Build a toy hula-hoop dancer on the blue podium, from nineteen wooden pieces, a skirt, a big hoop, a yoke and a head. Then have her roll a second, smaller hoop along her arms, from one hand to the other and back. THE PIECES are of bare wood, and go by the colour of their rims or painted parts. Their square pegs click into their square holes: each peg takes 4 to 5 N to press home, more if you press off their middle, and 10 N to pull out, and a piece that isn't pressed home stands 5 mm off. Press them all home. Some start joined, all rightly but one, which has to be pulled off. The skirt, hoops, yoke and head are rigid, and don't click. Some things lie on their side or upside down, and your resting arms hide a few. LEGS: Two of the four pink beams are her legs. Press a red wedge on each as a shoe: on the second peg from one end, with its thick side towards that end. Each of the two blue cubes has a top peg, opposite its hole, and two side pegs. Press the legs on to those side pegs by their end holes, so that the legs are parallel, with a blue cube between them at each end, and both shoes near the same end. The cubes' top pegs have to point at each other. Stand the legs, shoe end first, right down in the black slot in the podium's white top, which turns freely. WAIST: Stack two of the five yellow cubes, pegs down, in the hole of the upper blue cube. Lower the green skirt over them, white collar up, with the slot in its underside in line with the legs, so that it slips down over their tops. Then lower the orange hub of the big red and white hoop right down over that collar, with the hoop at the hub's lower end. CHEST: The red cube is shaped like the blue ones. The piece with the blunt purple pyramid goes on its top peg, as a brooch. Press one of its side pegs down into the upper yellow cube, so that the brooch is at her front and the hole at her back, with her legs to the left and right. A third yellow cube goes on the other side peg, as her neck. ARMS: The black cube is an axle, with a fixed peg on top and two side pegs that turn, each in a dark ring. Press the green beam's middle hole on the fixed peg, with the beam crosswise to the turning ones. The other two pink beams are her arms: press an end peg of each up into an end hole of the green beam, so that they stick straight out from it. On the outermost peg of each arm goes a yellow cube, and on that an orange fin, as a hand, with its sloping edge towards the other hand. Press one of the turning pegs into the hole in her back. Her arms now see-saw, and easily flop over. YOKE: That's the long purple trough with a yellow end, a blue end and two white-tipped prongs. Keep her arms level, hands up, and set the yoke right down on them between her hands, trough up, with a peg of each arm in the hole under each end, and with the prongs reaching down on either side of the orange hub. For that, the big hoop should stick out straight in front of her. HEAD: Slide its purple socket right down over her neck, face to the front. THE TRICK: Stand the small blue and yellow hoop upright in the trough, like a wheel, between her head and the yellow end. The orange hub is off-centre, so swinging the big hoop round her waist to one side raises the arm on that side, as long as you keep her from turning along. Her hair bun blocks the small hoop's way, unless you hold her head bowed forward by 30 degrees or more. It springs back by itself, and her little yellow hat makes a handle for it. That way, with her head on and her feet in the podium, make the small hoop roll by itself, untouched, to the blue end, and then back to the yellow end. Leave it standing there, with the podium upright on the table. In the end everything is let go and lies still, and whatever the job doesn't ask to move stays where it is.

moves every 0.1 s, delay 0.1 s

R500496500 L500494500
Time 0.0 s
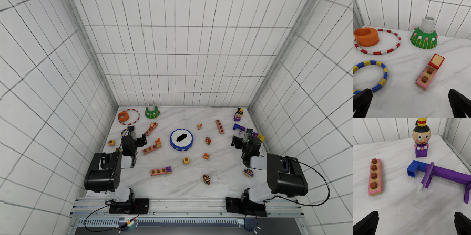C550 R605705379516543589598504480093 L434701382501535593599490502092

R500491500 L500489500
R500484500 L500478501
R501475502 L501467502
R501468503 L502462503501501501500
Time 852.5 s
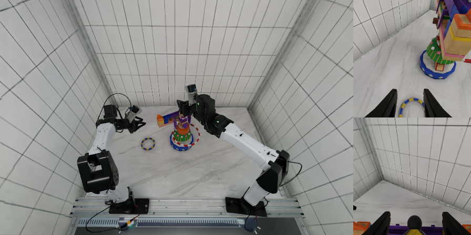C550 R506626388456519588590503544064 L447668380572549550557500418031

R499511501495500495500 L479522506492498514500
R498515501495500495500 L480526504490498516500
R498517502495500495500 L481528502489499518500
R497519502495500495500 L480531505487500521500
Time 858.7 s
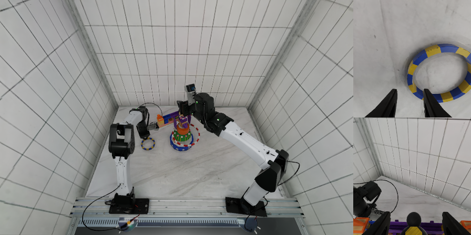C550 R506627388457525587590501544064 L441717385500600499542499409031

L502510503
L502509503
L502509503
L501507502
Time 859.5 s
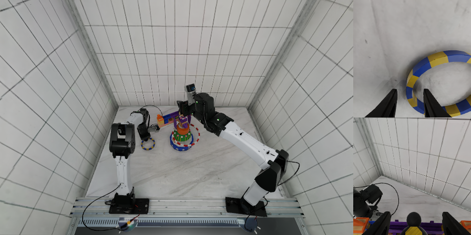C550 R506627388457525587590501544064 L441722385500600499542500409031

L501502502
L501501502
L501501502
L501501501
L501501501
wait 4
L501501501499500500469
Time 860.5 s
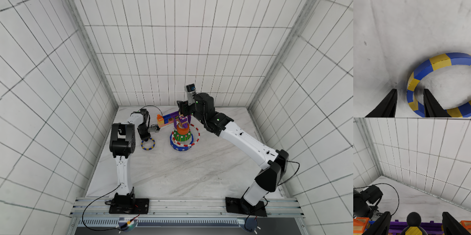C550 R506627388457525587590501544064 L441723385500600500542500409031

L500501500499500500469
L500500501499500500489
L500500501499500500494
L500500501499500500494
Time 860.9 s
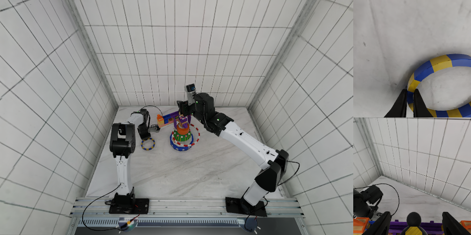C550 R506627388457525587590501544064 L441723385500600500542500409007

L500499501499500500494
R510498501500502500500 L499492501
R520497501500503500500 L498486501
R534494500500505500500 L499475503501500500494
R547487497500506501500 L501465506
R541477495502505503500 L501468505
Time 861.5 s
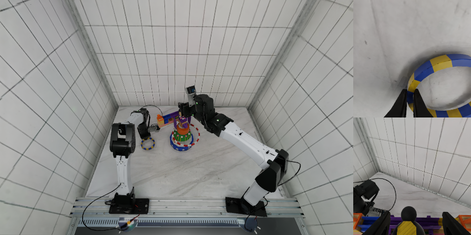C550 R509632389461529587591500541064 L441721385500600498542499409007

R541471491504505504500 L503462510506502500494
R543475490504505504500 L504459513508502500494
R540484490502504503500 L504457515510502500494
R544485489502505503500 L505449523514503499494
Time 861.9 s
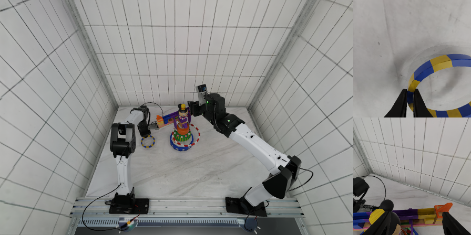C550 R522628388466528590594500535064 L442716387500600500541500409007

R543484487502505503500 L506446527517504499494
R542485485502504503500 L507445529518504499494
R543485484502505503500 L508443530520505500494
R543487482502505503500 L509441531522505500494
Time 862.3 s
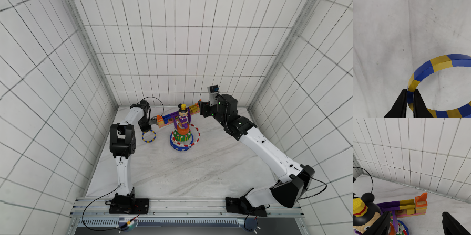C550 R535627386473528592596501528064 L444708394501599511540509409007

R542490482501504502500 L509440532523505500494
R542492480501505502500 L509436533524505500494
R541493478502505503500 L509433534525505500494
R539495477502504502500 L508433533525505500494
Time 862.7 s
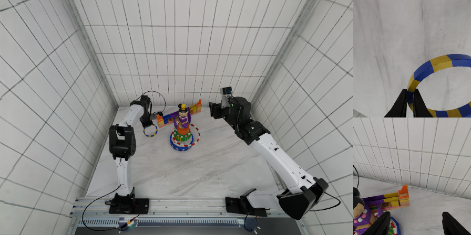C550 R547627382479528594598501522064 L447700399502598522537520409007

R539496476502505502500 L508431530525505500494
R538496475502505502500 L508428529525505500494
R535498475501505502500 L508428527525505500494
R534500475501505502500 L509425525526505500494
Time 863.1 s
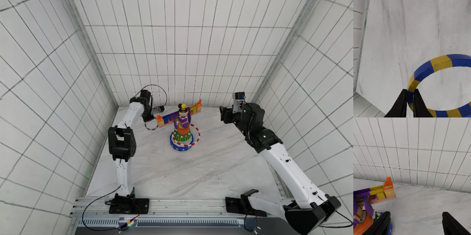C550 R562628375487527595599502513064 L450688407504592539534535413007

R533502474501505502500 L509423522526504500494
R530504475501505502500 L508422521525504500494
R526504476501504502500 L508419520526504500494
R521502478502503502500 L507418518527503499494
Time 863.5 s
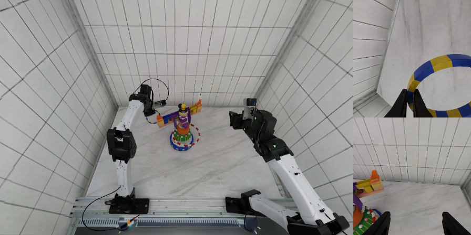C550 R572631368495528596600502505064 L454676412507585552531547418007

R518503481502502502500 L506420514526503499494
R513501484502502502500 L507417512526503499494
R507498489 L504428510522502500494
R505497491 L504426508523502500494
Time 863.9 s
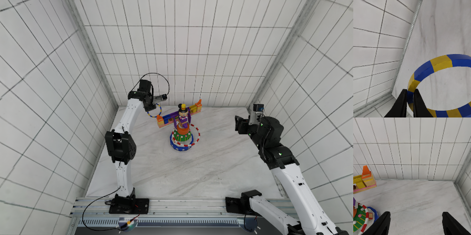C550 R578633363499527596600503500064 L456664416509577563530558425007

R506497492 L504427506523502500494
R505497492 L505419505525503499494
R502494493 L503426504523502499494
R499493494 L503420502524502499494
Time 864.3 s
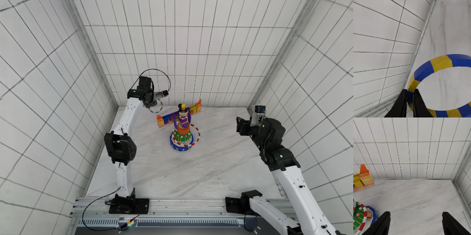C550 R580634362500528596600503499064 L458655418511570570529566430007

R500494495 L503421501524502499494
R500494495 L505415499526502499494
R500494495 L503425498523502499494
R500494495 L503421496524501499494
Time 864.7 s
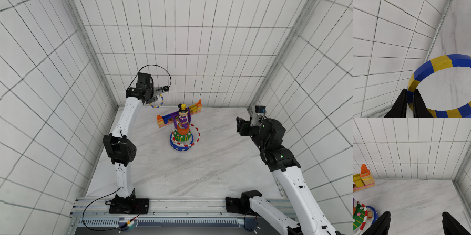C550 R580634362499528596600504500064 L461645419513562578528573437007

R500494496 L502421495524501499494
R500494495 L506416494526501499494
R500494496 L504425493523501499494
R501495497 L506420492524501499494
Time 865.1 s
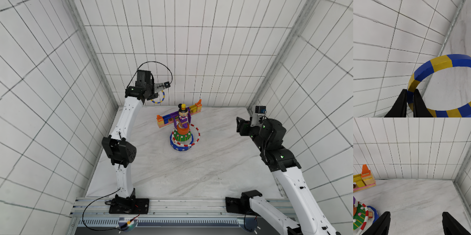C550 R580633361499527596600504500064 L463636419515553583528579445007

R501496497 L503429492522500499494
R501496497 L511428493524499500494
R500496497 L519432493524498501494
R500496497 L529434493525498502494
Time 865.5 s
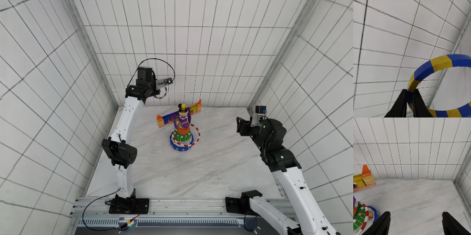C550 R580633361499527596600504500064 L467627419516544588527584453007

R501496497 L534435493526497501494
R500496497 L525441496523495500494
R500496497 L523447496522494500494
R500496497 L524452496521493499494
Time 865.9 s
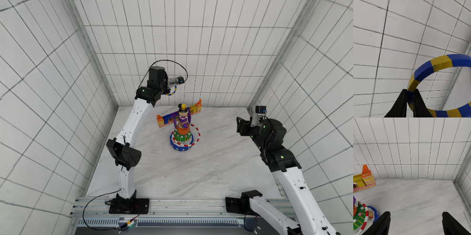C550 R580633361499527596600504500064 L481620417518534592523590462007

R500496497 L525459497519492499494
R500496497 L530464495518493498494
R500496498 L530467493518492498494
R501497499 L526464491518492497494
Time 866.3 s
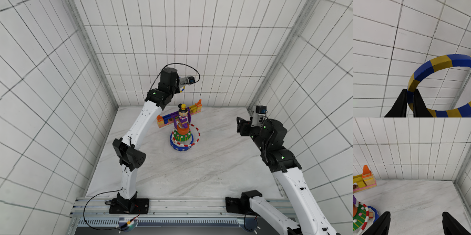C550 R580633361498526596600504501064 L494615415515523596522594474007

R501499500 L525464488517491496494
L526467486516491495494
L523470486515491494494
L523467481515491493494
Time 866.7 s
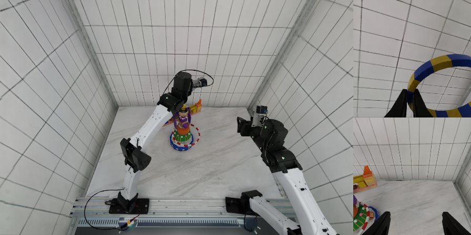C550 R580633361498526597600504501064 L506614411513516598523596482007

L521465478515491492494
L516467480514491492494
L515470479513490491494
L513473478512488491494
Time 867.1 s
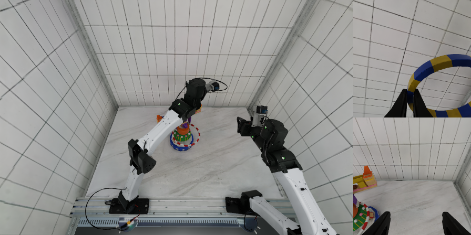C550 R580633361498526597600505501064 L519613404509508599525596490007

L508478480511486492494
L503482483510485493494
L491488491508482495494
L482494498506479497494
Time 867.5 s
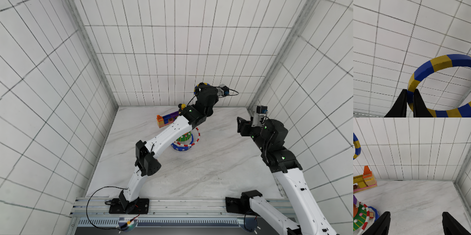C550 R580633361498526597600504501064 L528614398502503600526596497007

L475501503504476500494
L472504506503475501494
L471503504503476501494
L470501502503477501494
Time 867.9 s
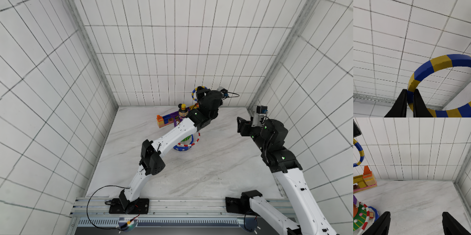C550 R580633361498526597600504501064 L525622399483503598520598501007

L471499500503479500494
L474499499503481499494
L479499499502484499494
L482499499502487499494
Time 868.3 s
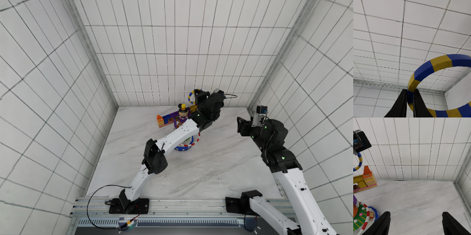C550 R580633361498526597600504501064 L521626400467502594515599503007

L484497499503490498494
L484494498503491498494
L485495498503492498494
L485491498503493497494
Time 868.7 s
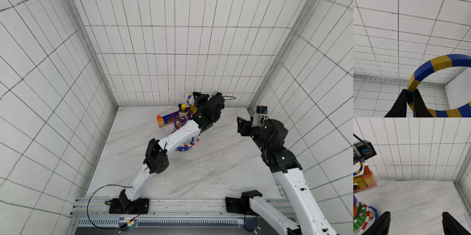C550 R580633361498526597600504501064 L520630400460502592511599503007

L486493499503494496494
L486492499504495496494
L487492499504495496494
L488490499504496496494
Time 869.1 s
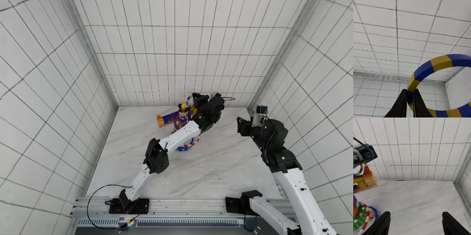C550 R580633361498526597600504501064 L519633400457502590510600502007

L486479498505496494494
L486478498505496494494
L486479498504496494494
L486479498504497494494
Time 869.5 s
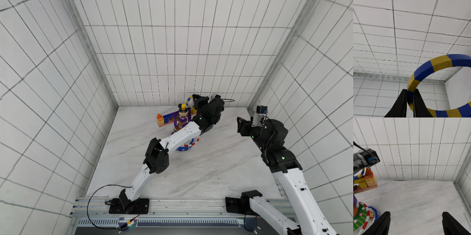C550 R580633361498526597600504501064 L519635400457502590509600502007

L486479498505497494494
L487480498505497494494
L487480498505497494494
L487478498505497495494
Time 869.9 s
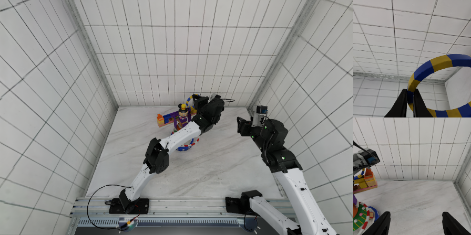C550 R580633361498526597600504501064 L519635400457502590509600502007

L486478498505497495494
L487479498504497495494
L486478498504497495494
L486477497504497494494
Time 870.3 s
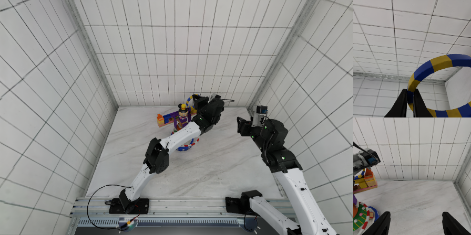C550 R580633361498526597600504501064 L519635400457502590509600502007

L500500500500500500494
hold
hold
L497499501
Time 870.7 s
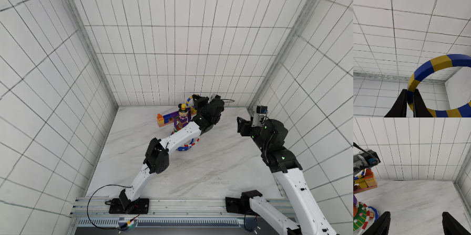C550 R580633361498526597600504501064 L519635400457502590509600502007

L497499501
L500500500
L501500500500500500494
hold
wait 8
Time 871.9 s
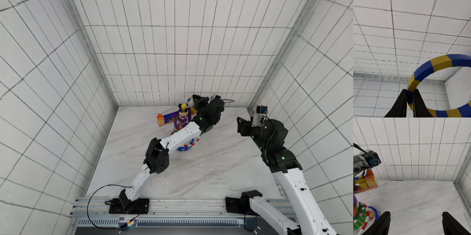C550 R580632361498526597600504501064 L520636400457502590508600502007

L499498500
L499498499
L499498499
hold
hold
L499498499
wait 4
L499498500
hold
hold
R499500500 L495494500501499498494
L492491501502498497494
L491490501502498497494
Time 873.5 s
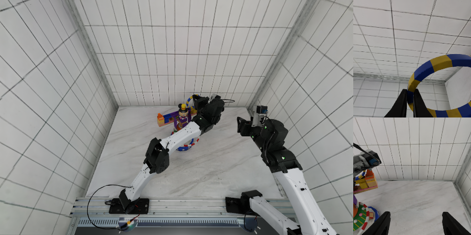C550 R580632361498526597600504501064 L520636400457502590508600501007

L491487499503498497494
R498500500 L491485498503498496494
R498500500 L489483498504498496494
L488481498504498495494
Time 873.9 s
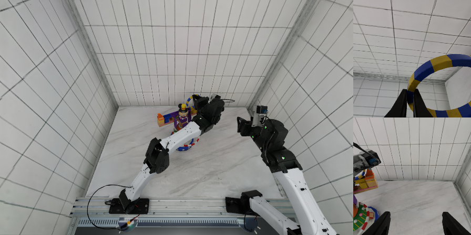C550 R580632361498526597600504501064 L519635400457502590509600502007

L487479498504497495494
L486477498504497495494
R499500500 L486476498504497494494
L487478499504498495494
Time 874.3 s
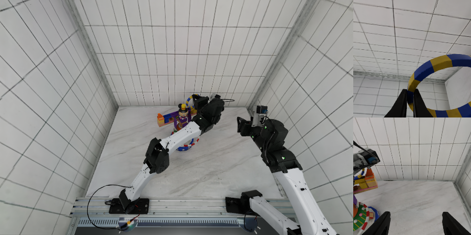C550 R580632361498526597600504501064 L519634400456502590510600503007

L488482499504498495494
L489486500503498496494
L489486500503498496494
L489486500503499497494
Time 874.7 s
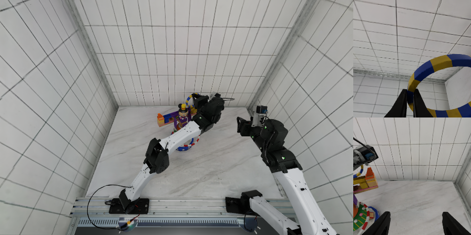C550 R580632361498526597600504501064 L519633399455501589511599504007

L489486500503499497494
L489486500503499497494
L489484500503499497494
L489483499503499496494
L488483499503499496494
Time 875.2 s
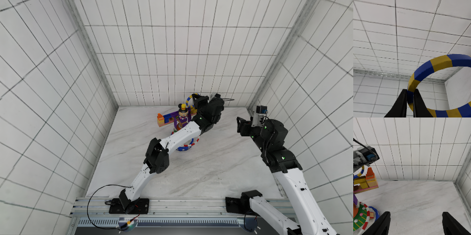C550 R580632361498526597600504501064 L519633400455501589511599504007

L488484499503499497494
L488484500503499497494
L488483499502499497494
L488481499503499496494
L500500500500500500494
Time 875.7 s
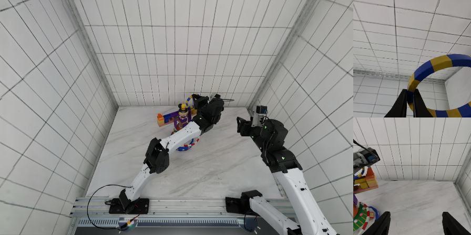C550 R580632361498526597600504501064 L519634400455501589510599503007

L500500500500500500494
hold
hold
L498499501
L499499501
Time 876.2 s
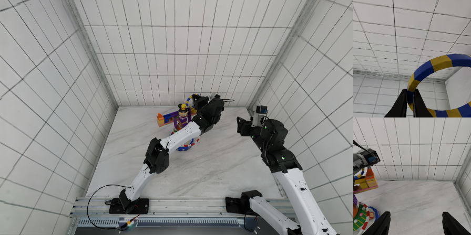C550 R580632361498526597600504501064 L519635400455502589509600503007

L500499500
L501500499
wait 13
L497499501501500499494
L494499502502500498494
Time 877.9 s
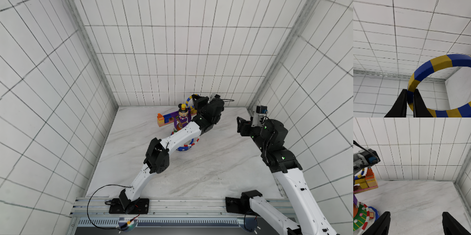C550 R580632361498526597600504501064 L519635400455501589510599503007

L492500501503500497494
L493499500
L491494499
L492494500
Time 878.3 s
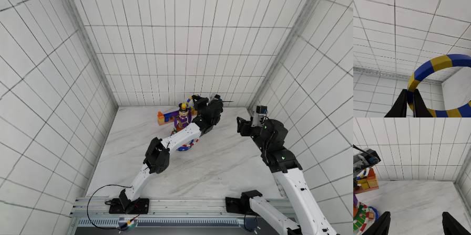C550 R580632361498526597600504501064 L519636400455500589515599507007

L492494499498500503494
L492494499498500503494
L492494499498500503494
L492494499498500503494
L492494499498500503494
L492494500498500503494
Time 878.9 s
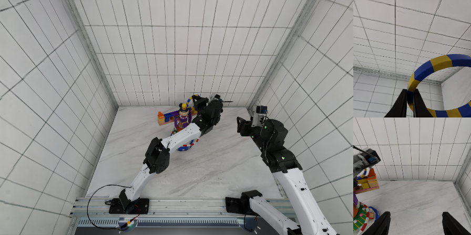C550 R580632361498526597600504501064 L519636400455500589515599508007

L492494500498500503494
L494495500498500503494
L496496499
L497496499
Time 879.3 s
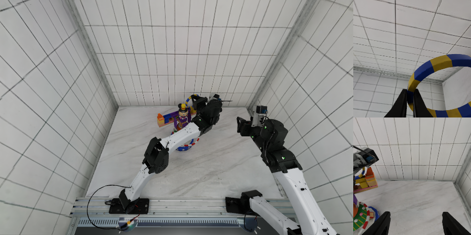C550 R580632361498526597600504501064 L518636400454500589514599507007

L497497499
L497496499
L497497499
L497497499
L497496499
L497497499
L497497499
L497497499
L497496499
L501493500498499502494
L505490500498497502494
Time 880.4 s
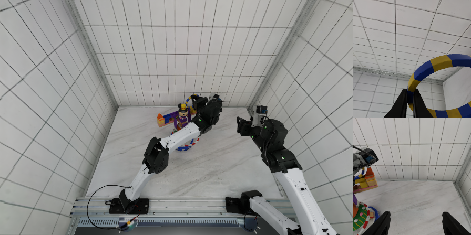C550 R580632361498526597600504501064 L518636400455500589513599506007

L503490502499497501494
L501501503
L501513504498498503494
L501514504
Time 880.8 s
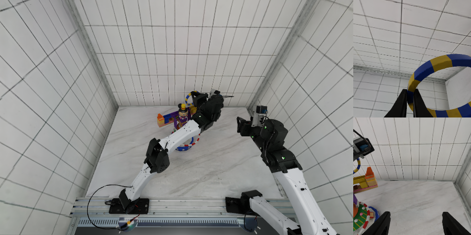C550 R580632361498526597600504501064 L517630400453500588513599506007

L499512504
L498508504
L498504503
L498499501
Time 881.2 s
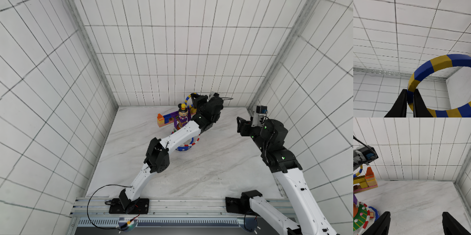C550 R580632361498526597600504501064 L517634401452501588509599504007

L499498501502500497494
L499498500
L499496500502500497494
L499496500502500497494
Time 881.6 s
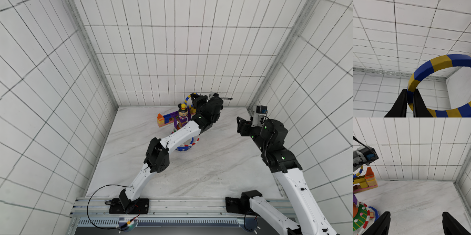C550 R580632361498526597600504501064 L517634401452501588509599504007

L499496500502500497494
L499496500502500497494
L499496500502500497494
L499496500502500497494
L499496500
L499496500
L499496500
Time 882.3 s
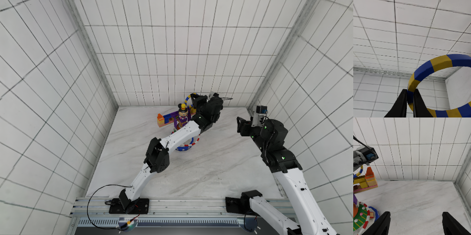C550 R580632361498526597600504501064 L517634401452501588510599504007

L499498500
L498500500
L498502500
L498504499
L498503499
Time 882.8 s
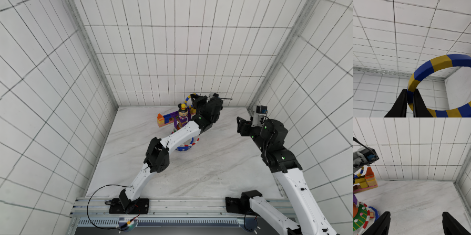C550 R580632361498526597600504501064 L517636401452501588510599504007

L497500498
L497499497502500497494
L497500497502500497494
L498502497
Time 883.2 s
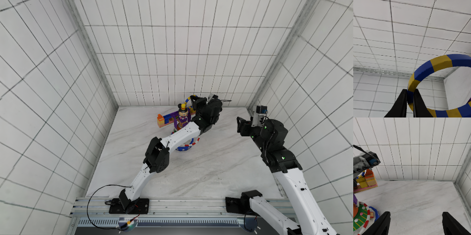C550 R580632361498526597600504501064 L517638401452501588510599504007

L499505497
L499506498
L499505498
L499505498500500501494
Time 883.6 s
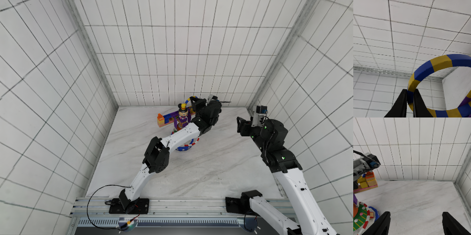C550 R580632361498526597600504501064 L516640401452501588512599505007

L500508499498500502494
L500508499498500503494
L500504499498500503494
L500499499499501502494
